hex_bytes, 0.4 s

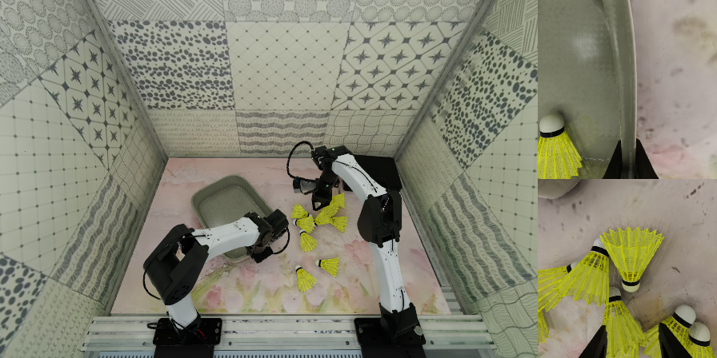R 187 787 519, -18 97 -14, 20 18 96, 45. L -48 831 349, -13 97 20, 56 23 -80, 9. Camera 878, 0 77 63, 100 0 0

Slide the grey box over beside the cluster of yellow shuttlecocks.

80080080080080080084477E98B7AA80B8077F7F58
